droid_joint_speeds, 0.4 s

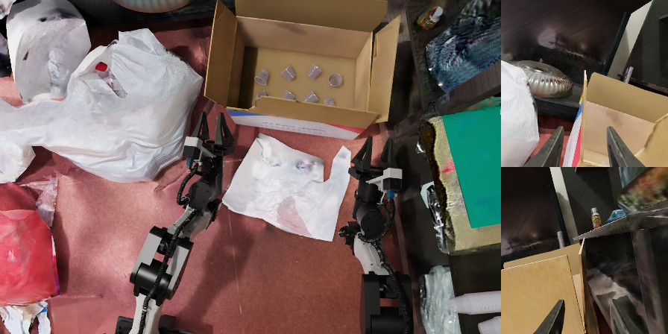R joints 11 145 76 85 9 12, 606 -196 292, 96 1 28, 8 -96 -25, 45. L joints -12 145 75 85 -19 -14, 600 209 287, 96 13 26, 4 -95 31, 45. Camera 444 4 1302, 5 9 -99, 18 -98 -8

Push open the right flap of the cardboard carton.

[0.00, 0.43, 0.73, -0.04, 0.03, -0.06, 0.53, 0.02, 0.46, 0.75, 0.00, -0.01, 0.10, 0.58]
